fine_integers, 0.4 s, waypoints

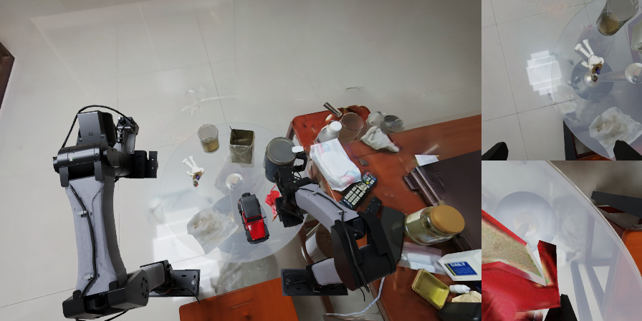R 207 -161 15, -5 0 -100, -97 -23 5, 2. L 276 283 299, 44 -1 -90, 0 -100 1, 92. Camera -41 16 898, 48 -2 -87, -1 -100 2
20658,-16069,1498,24357,-19350,-547,167,27573,28280,29867,30485,85,7149,9200

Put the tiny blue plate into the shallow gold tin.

18540,-16394,892,24354,-19354,-534,199,27564,28275,29870,30485,83,7147,9200
